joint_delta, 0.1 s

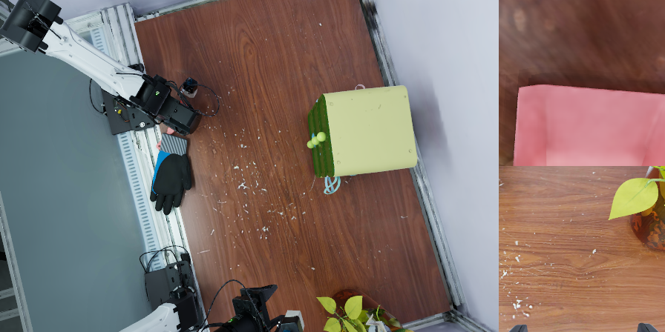R joints -1 50 58 -54 -1 -1, 254 -304 244, 70 1 -72, 0 -100 -1, 61. L joints -44 67 28 -50 0 -87, 104 204 13, 0 -1 -100, 68 -73 1, 68. Camera 269 -38 915, 1 6 -100, 97 -25 -1

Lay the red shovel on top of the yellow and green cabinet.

R500500500500500500501 L506502499496497507496
